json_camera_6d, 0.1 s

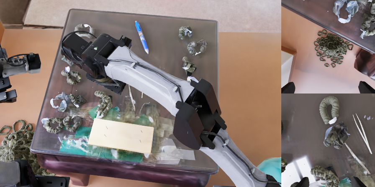R -83 -44 850, 8 8 99, 89 44 -11, 60. L -359 -25 774, 1 32 95, 34 89 -30, 92. Camera 843, 0 -44 -90
{"right": {"position": [-0.083, -0.044, 0.850], "rotation": [0.448, -0.893, 0.040, 0.891, 0.442, -0.105], "gripper": 0.060}, "left": {"position": [-0.359, -0.025, 0.774], "rotation": [0.940, -0.325, 0.103, 0.341, 0.891, -0.299], "gripper": 0.092}}

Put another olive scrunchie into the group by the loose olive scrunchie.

{"right": {"position": [-0.077, -0.035, 0.865], "rotation": [0.432, -0.902, 0.011, 0.890, 0.424, -0.165], "gripper": 0.061}, "left": {"position": [-0.359, -0.025, 0.774], "rotation": [0.940, -0.325, 0.103, 0.341, 0.891, -0.299], "gripper": 0.092}}
